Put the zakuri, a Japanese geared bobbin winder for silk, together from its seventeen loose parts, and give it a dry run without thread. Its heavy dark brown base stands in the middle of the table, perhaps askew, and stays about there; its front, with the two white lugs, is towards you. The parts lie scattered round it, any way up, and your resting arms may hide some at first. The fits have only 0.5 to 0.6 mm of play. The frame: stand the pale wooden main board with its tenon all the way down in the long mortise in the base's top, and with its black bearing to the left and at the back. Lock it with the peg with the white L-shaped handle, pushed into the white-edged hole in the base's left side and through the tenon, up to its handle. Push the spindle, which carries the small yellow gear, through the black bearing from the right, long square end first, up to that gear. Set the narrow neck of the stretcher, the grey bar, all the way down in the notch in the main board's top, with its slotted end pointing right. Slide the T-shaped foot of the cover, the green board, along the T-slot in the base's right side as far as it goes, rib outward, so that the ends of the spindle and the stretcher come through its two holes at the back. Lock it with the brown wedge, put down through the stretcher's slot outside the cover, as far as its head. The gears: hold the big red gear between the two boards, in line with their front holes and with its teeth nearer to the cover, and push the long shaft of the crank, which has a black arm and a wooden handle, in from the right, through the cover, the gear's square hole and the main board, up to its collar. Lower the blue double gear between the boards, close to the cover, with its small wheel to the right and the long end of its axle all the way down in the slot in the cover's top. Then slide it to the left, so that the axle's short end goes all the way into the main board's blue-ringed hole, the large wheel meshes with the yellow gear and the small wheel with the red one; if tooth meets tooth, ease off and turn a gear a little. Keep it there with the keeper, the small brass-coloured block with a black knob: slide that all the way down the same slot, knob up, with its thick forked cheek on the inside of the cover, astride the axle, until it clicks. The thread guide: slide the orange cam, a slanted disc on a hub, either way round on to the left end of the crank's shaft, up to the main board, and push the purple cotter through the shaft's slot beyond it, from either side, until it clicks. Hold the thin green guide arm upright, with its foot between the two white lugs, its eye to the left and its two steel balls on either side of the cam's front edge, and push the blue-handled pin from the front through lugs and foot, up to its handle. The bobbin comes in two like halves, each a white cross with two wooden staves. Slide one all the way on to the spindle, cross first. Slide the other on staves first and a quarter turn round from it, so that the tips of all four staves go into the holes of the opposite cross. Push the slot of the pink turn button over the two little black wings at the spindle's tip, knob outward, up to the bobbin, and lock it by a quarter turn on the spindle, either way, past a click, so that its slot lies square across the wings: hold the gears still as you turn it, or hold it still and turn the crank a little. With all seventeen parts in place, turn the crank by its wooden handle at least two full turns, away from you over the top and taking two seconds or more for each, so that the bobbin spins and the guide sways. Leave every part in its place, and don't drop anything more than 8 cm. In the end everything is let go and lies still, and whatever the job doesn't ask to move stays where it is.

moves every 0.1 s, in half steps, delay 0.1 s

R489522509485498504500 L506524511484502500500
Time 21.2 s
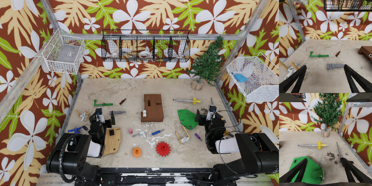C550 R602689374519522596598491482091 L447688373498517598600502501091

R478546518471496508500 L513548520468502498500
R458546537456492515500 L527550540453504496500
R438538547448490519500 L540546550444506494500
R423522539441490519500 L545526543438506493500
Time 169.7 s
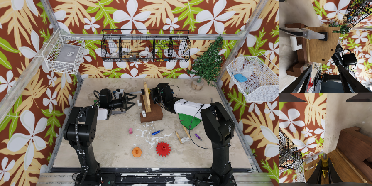C550 R519683411461547579508588452014 L496679388593513535513401504063

hold
R500496500
hold
R499496498
R500496500
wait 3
R499496498501500502522
R499496498501500502522
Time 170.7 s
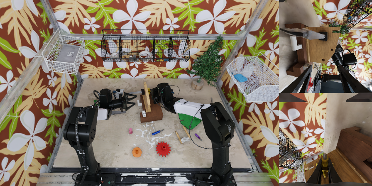C550 R519683411460546579508588453015 L496679388593513535513401504063

R499498498502500499518
R500514490495500494500
R500516490495500494500
R500514490495500494500
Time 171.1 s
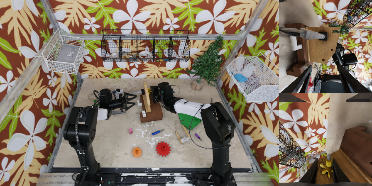C550 R519681412460543581505589455034 L496679388593513535513401504063

R501514492495500494500
R501514492495500494500
R501514492495500494500
R501514492495500494500
R501514492495500494500
R501514492495498494500
R502512493496498495500
R501512494495498497500
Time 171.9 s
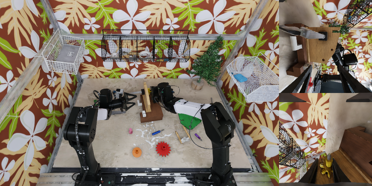C550 R519681412461543581506589455034 L496679388593513535513401504063

R501512494
R500510497
R502506499
R500504500
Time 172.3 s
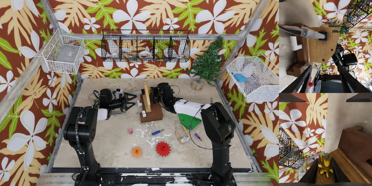C550 R519682411461545580507588454034 L496679388593513535513401504063

hold
hold
hold
hold
R508496488 L484498487500502500471
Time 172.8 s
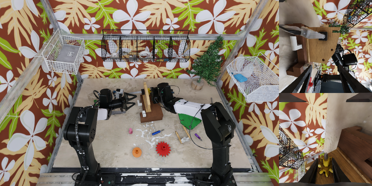C550 R519682411461546580507588453034 L496679388593513535513401504063

R514492473499500498500 L469498474500504500471
R520488464 L449498462495504504484
R528478467 L437498451491506508500
R530484486503506497500 L432478447495504517500
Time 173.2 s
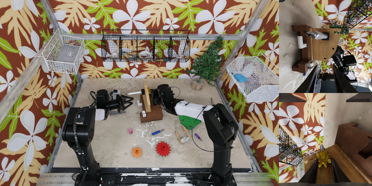C550 R517682405457547577509587452034 L490680387592515536514401506035

R541490506503512497500 L432468447499504524500
R546496522505516496500 L443470448505506542500
R547498524505518496500 L456480445510508554500
R548496525505518496500 L472506433513520577500
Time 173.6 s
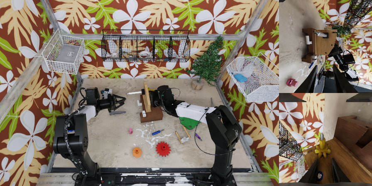C550 R516680402454547575510587452034 L478675383589526537527404502035

R548496525505518496500 L480532424512528595500
R542492523505516496500 L483546424517544607500
R535490521506514498500 L484550420516558613500
R523490515504510499500 L478550428517572610500
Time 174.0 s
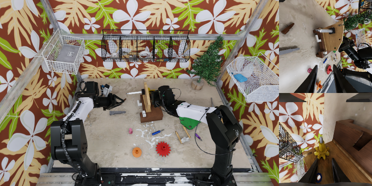C550 R519681403457548577510587451034 L475675378576556532563423485035

R509494508 L468550438514580607500
R501496504 L459556456512590601500
R498496501 L455562467508596596500
R496498501 L452562488505602589500
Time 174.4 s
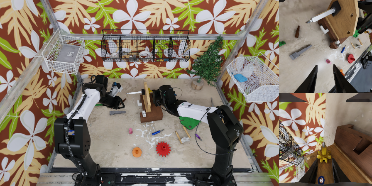C550 R521680404460547579509587452034 L474680374550585517578464449035

R497498500 L451558503504608582500
L453568528503612574500
L457580542501616568500
L466594548495600555500
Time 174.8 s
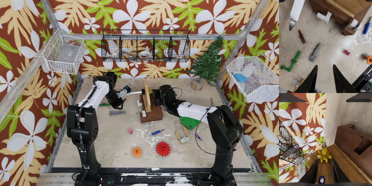C550 R521680404460547579508588453034 L469689381522597506550494413035

L474600547494584543500
L481584521491556530500
L487564503491536520500
L492530493494520512500
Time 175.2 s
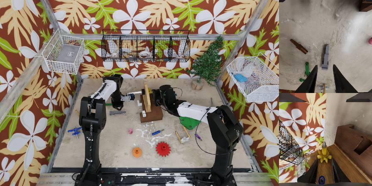C550 R521680404460547579508588453034 L466705389504600499515498401035

L497512490496512508500
L497506487495506507500
L499506483492504506500
L498506481492504506500
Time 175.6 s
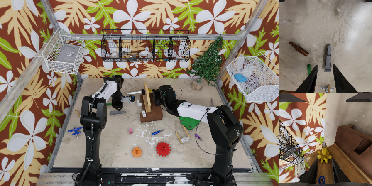C550 R521680404460547579508588453034 L466707390502600500509500400035

L499506480492502506500
L498506481491502505500
L498506481491500505500
L496506485493500503500
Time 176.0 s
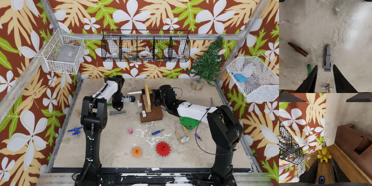C550 R521680404460547579509588453034 L466707389500600499508499400035

L497504490
L499502496
hold
hold
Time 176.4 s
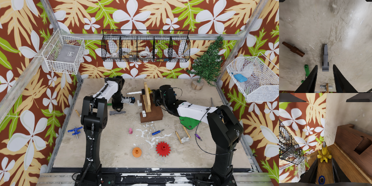C550 R521680404460547579509588453034 L465708388499600497507497400035

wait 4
L501518504
L502538509504500499500
L501552507
L501558507503500497500
L502548512504500499500
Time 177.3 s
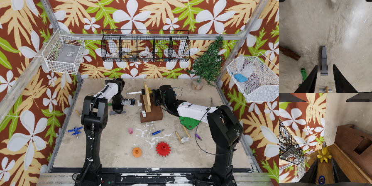C550 R521680404460547579509588453034 L465713386499600495507495400035

L502542512504500499500
L503526510
L500514510
L502506512
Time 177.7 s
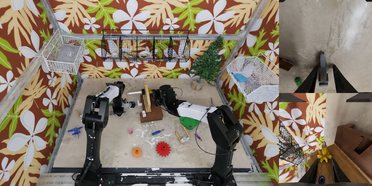C550 R521680404460547579509588453034 L465719386498600494507495400035

L502504509
L501502507
L501504507
L501502504
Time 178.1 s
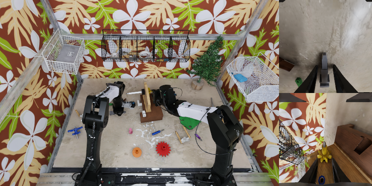C550 R521680404460547579509588453034 L465719387499600496507496400035

hold
hold
hold
L500502503502500499466
L500502503502500499466
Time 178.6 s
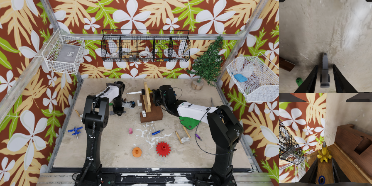C550 R521680404460547579509588453034 L465719387499600495507495400025

L499502506502500499486
L501502507502498499487
L501502507502498499487
L501502507
L502502509
L502502509
L502502509
L502502509
L502502509
L502502509
L502502509
L502502509
R511478504510496497500 L500482503502500499490
R522458508521492494500 L499462498497500500490
R552422510534488488500 L501428517511502494490
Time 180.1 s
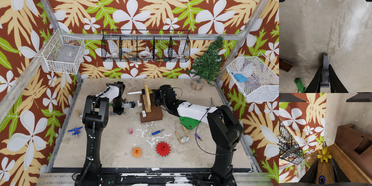C550 R521679404459546579509588454034 L465719386499600494507495400014

R576398511544486485500 L503394536523504487490
R592382506552486479500 L488354558548506480490
R592374500558486474500 L476312573568508473490
R590376487562486465500 L456284582588506475490
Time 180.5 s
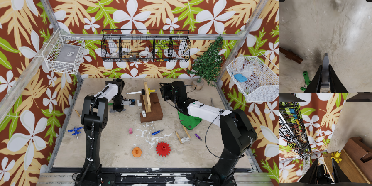C550 R535663406459532586516595473034 L465711390502600503505503400014

R586380479563488460500 L444282581597506481490
R581382470563490454500 L444296574599502495490
R579382464564492449500 L445306572599498508490
R571386458565494440500 L453302579597480522490
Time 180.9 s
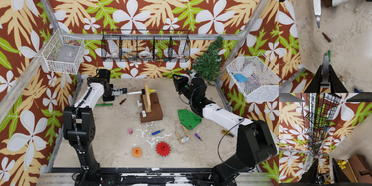C550 R551643404461511591533594503034 L456683399509590544507543410014

R565388453563496434500 L452292584599462531490
R549398453554498423500 L489292591598446526490
R536406456545498415500 L529298587596440518490
R499412470523494417500 L579318573592446500490
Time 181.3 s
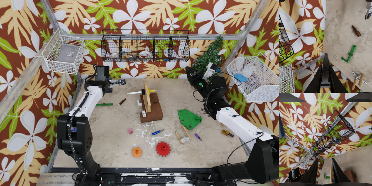C550 R564623396462493592559575530034 L453662411489565575508576435014

R472412484507490423500 L603328564591452486490
R441446496483486434500 L613354545587462471490
R421496504462482443500 L619370527584472461490
R405566512437480451500 L623390506578482453490
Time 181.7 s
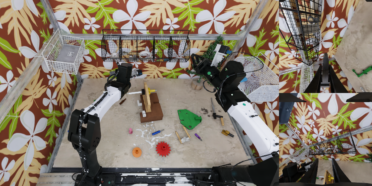C550 R561598391458493590579547540034 L475648419479537591514593466014

R403614517421482453500 L627402495575488447490
R410644500413486452500 L625440487565494447490
R418650481413488452500 L620480483557498449490
R431646468420490454500 L596528485540498460490
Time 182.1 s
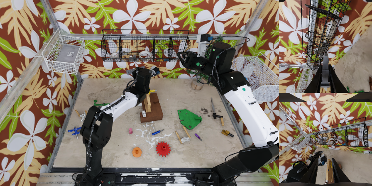C550 R545601392449525582582542538034 L500644419484514598530595491014

R441638462426492456500 L577558487529498469490
R459620469441496462500 L546550494521496475490
R471600477456496471500 L527534499516494479490
R489578486468500479500 L511500501518494481490
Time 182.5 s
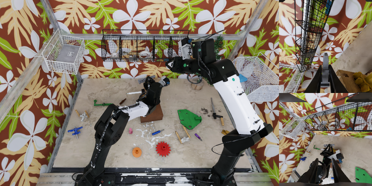C550 R534611387451554569587538533034 L515661417487510599536593495014

R496556495479502486500 L504480502516494482490
R497542503487502490500 L501470502515494483490
R494536505489500493500 L500472503512496486490
R491534508491500495500 L501474502510496487490
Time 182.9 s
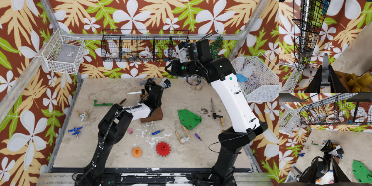C550 R535616385454561564589536530034 L516663417486507599538592499014

R489532509491500495500 L501474502510498487490
R489528509493500495500 L501474502510498487490
R492520506 L501474502510498487490
R498508501 L501474502508498488490
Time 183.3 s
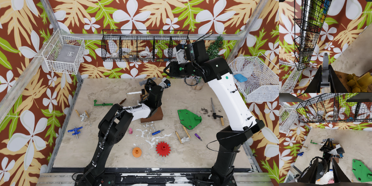C550 R533619386455564562589535529034 L516663417485506599539592500014

L501476502507498492490
L501478502506500495490
L500484503
L498492501
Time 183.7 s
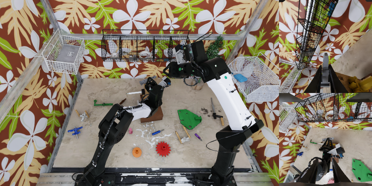C550 R533620386456565562590534528034 L516661417485504599543590503014

R502496499
R502492499
R502492499
R502490499
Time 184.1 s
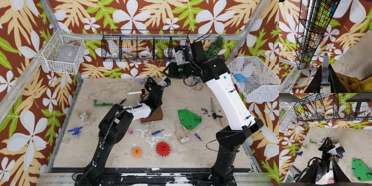C550 R533621386456566561590534528034 L516660417485503599544590504014

R502490499
R502490499
R502490499
R502490499
R502490499
R502492499
R502492499
R502492499
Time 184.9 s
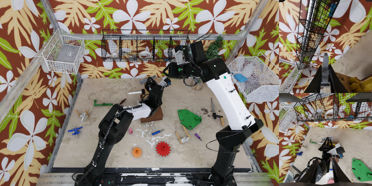C550 R533621386456566561590534528034 L516660417485503599543590503014

R502494499
hold
hold
hold
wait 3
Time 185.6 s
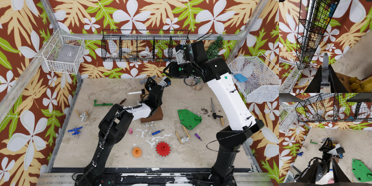C550 R533620386456565562590534529034 L516660417485503599543590503014

hold
L504502502497498500490
L505506503
L507508505
L508516504
L508522504
L507526502
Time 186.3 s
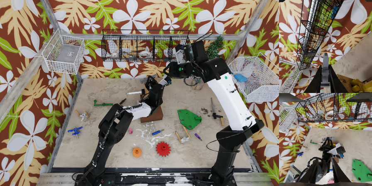C550 R533620386455565562590534529034 L517658417485503599544590504014

L507528502494498502490
L507530502494498502490
L506530501494498502490
L506530501494498502490
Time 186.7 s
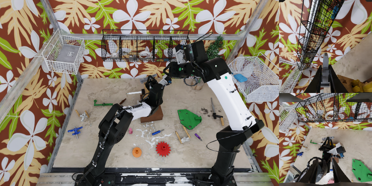C550 R533620386455565562590534529034 L517658418485503599544590504014

L506526501
L503516500
L500504500
L497496500
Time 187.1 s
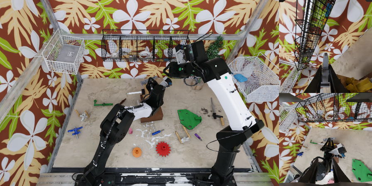C550 R533620386455565562590534529034 L518662418484505599542591502014

L497494500
L498494501
L498494501
L500496500
hold
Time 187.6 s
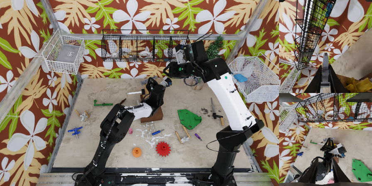C550 R533620386455565562590534529034 L518662418484505599542591502014

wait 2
L500500500
L500504500
L500506500
L500510500
L504510499
L507510499
L508510501
L513508503
L511506501
L508504501
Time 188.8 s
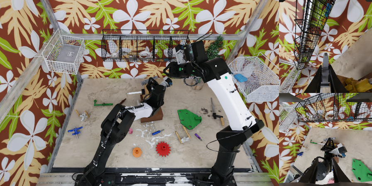C550 R533620386456565562590534529034 L518662418484505599543590502014

L504506499
L503508500
L503508500
L503508500
L503506500
L503504500
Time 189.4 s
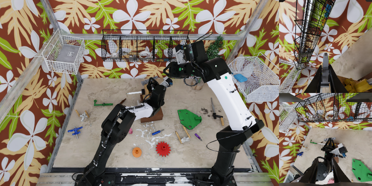C550 R533620386456565562590534529034 L519663418484505599543590502014

hold
hold
hold
hold
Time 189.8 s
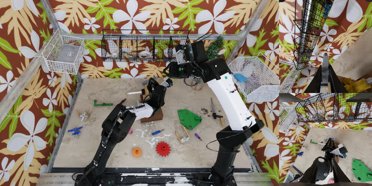C550 R533620386456565562590534529034 L519663418484505599542591502014

hold
L504496499500502497490
L507494499
L509498498500504503490
L510502500499504508490
L510508500497502515490
L510512500496502521490
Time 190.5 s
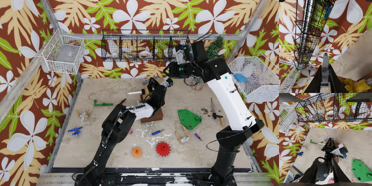C550 R533620386456565562590534529034 L520663418484505599542591502014

L513512500496502524490
L513512500496502524490
L512512498496502524490
L512512498496504524490
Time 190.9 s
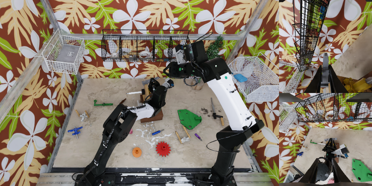C550 R533620386456565562590534529034 L521664418483505598534594501014

L512512498496504524490
L512512498496504524490
L512512498496504524490
L512512498496504524490
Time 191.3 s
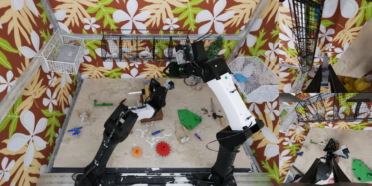C550 R533620386456565562590534529034 L521665418483504598524597500014

L512512498495502522490
L512512498496502521490
L510512500496502521490
L509512498496502521490
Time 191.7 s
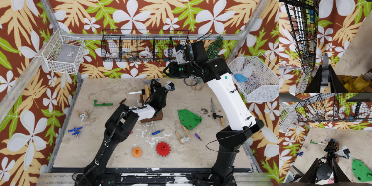C550 R533620386456565562590534529034 L522666418483504598515599498014

L509512498495502519490
L507512499495502519490
L507514499495502517490
L504516499497502515490
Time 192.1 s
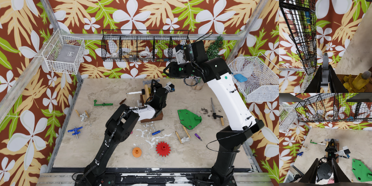C550 R533620386456565562590534529034 L522667418482504598508600497014

L504520499496502514490
L504524499496502514490
L504524499496502511490
L504530499495502509490
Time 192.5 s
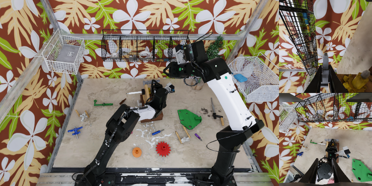C550 R533620386456565562590534529034 L522668418482504598504600497014

L506534498493502508490
L506540498492504509490
L506538498492504509490
L504536499493504508490
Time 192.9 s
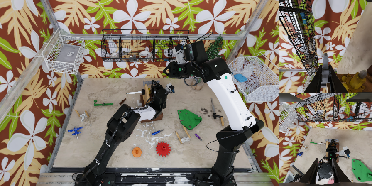C550 R533620386456565562590534529034 L522669418482504598502600497014

L503536497493504508490
L503540497493504508490
L502544499492502506490
L503546497491504508490
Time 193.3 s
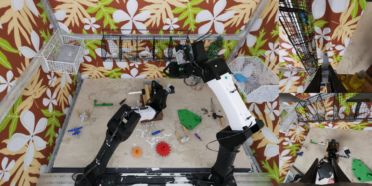C550 R533620386456565562590534529034 L522670418482503598503600498014

L503550497491504508490
L503550497489504509490
L503550497489504509490
L503544497491504508490
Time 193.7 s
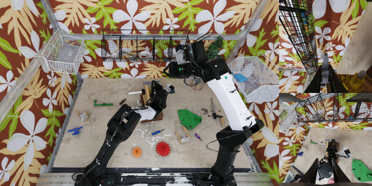C550 R533620386456565562590534529034 L522670418481502598503600498014

L500538497493502508490
L499532498495502507490
L499532498495502507490
L499532498492502506490
L499532498492502506490
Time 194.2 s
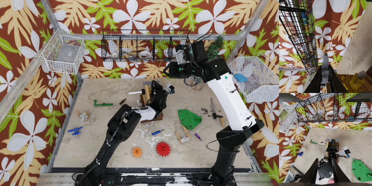C550 R533620386456565562590534529034 L522670418481502598503600499014

L499532498492502506490
L499532498492502506490
L499532498492502506490
L499532498492502506490
L499530498492502506490
L499530498492502506490
L500530500492502506490
